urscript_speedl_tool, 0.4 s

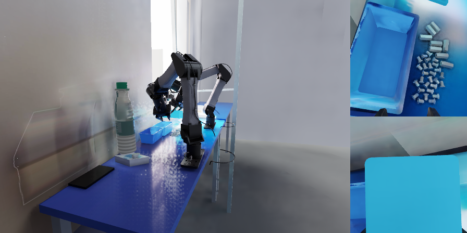R -17 238 1391, -45 89 4, 42 17 89, 77. L -56 242 1179, 22 77 60, 98 -17 -14, 41. Camera 350, 0 19 98, 100 0 0

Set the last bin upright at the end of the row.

speedl(in_tool([-0.021, -0.115, -0.015, 0.28, 0.03, 0.24]), a=5) # right
rq_move(158) # right
speedl(in_tool([0.001, 0.014, -0.049, -0.11, 0.22, -0.30]), a=5) # left
rq_move(138) # left
